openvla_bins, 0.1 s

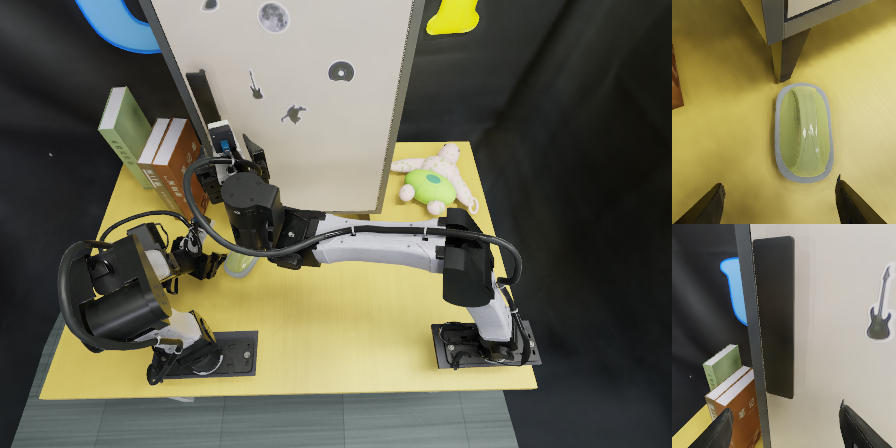R -192 -134 631, -36 -82 44, 93 -30 20, 67. L -319 70 929, 30 -16 94, 90 38 -23, 69. Camera 963, 0 -51 -86

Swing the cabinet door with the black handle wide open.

127 128 128 128 128 128 184 128 128 128 127 128 128 189
